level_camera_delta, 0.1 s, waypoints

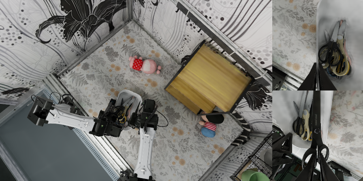R -16 857 -18, -40 92 -4, 85 35 -39, 16. L -154 903 38, 9 90 42, 94 7 -35, 4. Camera 997, 0 98 19, 100 0 0

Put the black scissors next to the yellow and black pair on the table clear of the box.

R532488467498503489484 L500500499500500500496
